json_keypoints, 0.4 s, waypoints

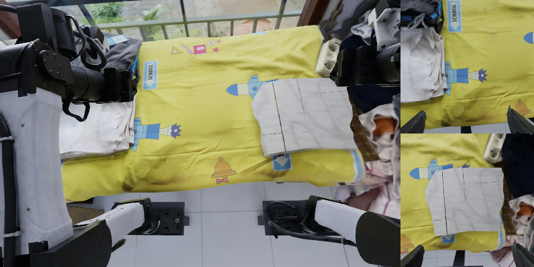R 275 -281 320, 46 -2 -89, -4 -100 0, 92. L 279 247 300, 45 -5 -89, -2 -100 5, 83. Camera -10 8 724, 38 9 -92, 0 -100 -9
{"right": {"points": [219.0, -278.6, 426.7, 276.7, -224.8, 320.4, 272.6, -336.5, 320.4]}, "left": {"points": [224.9, 253.2, 407.2, 278.6, 195.2, 303.1, 280.3, 298.5, 297.8]}}

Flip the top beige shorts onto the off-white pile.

{"left": {"points": [215.1, 209.9, 382.2, 274.6, 140.0, 291.6, 272.1, 231.7, 268.6]}}
